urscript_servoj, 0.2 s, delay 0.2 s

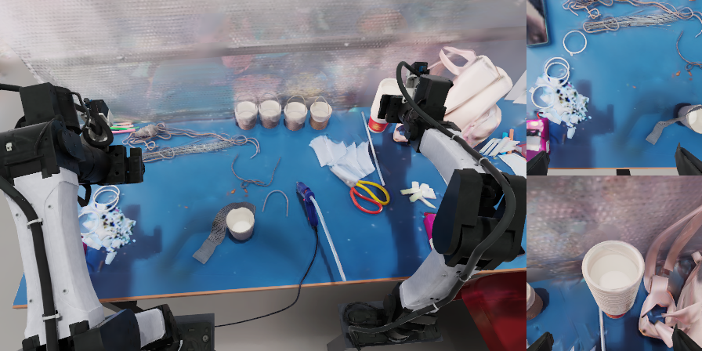R joints -12 100 73 -2 -2 -2, 515 -363 202, 86 -15 -48, -16 -99 1, 85. L joints 13 76 99 -84 7 12, 272 305 310, 48 0 -88, 0 -100 0, 92. Camera -95 36 828, 54 -2 -84, -7 -100 -1
servoj([-0.2095, 1.7498, 1.2715, -0.0330, -0.0270, -0.0263]) # right
rq_move(20) # right
servoj([0.2292, 1.3315, 1.7194, -1.4719, 0.1225, 0.2020]) # left
rq_move(0) # left

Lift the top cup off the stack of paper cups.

servoj([-0.1972, 1.8147, 1.2884, 0.0630, -0.0091, -0.0101]) # right
rq_move(22) # right
